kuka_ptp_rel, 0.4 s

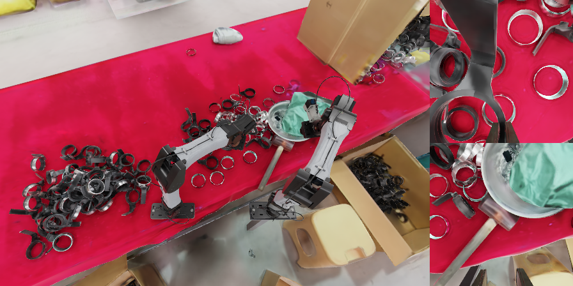R joints -32 82 90 -78 -17 -38, 280 -346 258, 44 7 -90, 16 -99 0, 27. L joints -51 99 87 -59 -13 -31, 276 -49 162, 38 -10 -92, -29 -96 -2, 7. Camera -173 36 978, 48 0 -88, -1 -100 0

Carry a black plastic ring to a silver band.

R: PTP_REL {A1 -1.40, A2 0.92, A3 -0.57, A4 0.74, A5 -0.60, A6 -2.42}
R: GRIP(26.1)
L: PTP_REL {A1 -6.93, A2 15.00, A3 20.02, A4 -11.07, A5 -4.86, A6 -16.34}
L: GRIP(0.0)
